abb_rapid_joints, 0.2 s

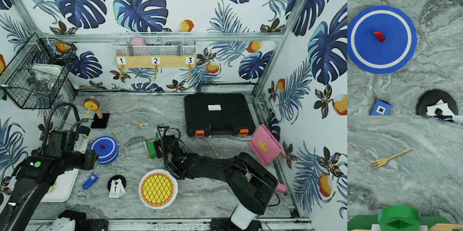R joints 50 95 49 18 27 11, 348 -5 136, 83 33 -44, 38 -93 3, 51. L joints -4 51 55 -59 1 2, 227 265 208, 56 -10 -82, -18 -98 0, 51. Camera -127 -58 898, 63 0 -78, -1 -100 0
T_ROB_R: MoveAbsJ [50.1,95.5,48.7,18.2,26.5,10.5], vmax, fine, tool0;
T_ROB_R: g_MoveTo 51.5;
T_ROB_L: MoveAbsJ [-3.6,50.7,55.2,-59.2,0.9,1.5], vmax, fine, tool0;
T_ROB_L: g_MoveTo 51.0;

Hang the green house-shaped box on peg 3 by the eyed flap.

T_ROB_R: MoveAbsJ [49.3,97.9,51.1,20.3,25.2,10.3], vmax, fine, tool0;
T_ROB_R: g_MoveTo 52.5;
T_ROB_L: g_MoveTo 51.6;
